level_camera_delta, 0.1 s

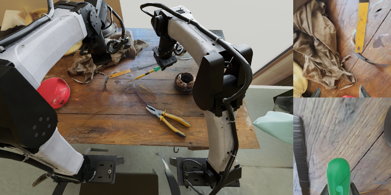R 71 510 377, -2 100 4, 46 4 -89, 22. L -180 437 366, -13 94 31, 33 33 -88, 45. Camera 580, 0 92 39, 100 0 0

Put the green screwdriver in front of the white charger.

R519515523510519505478 L500500500500500500501
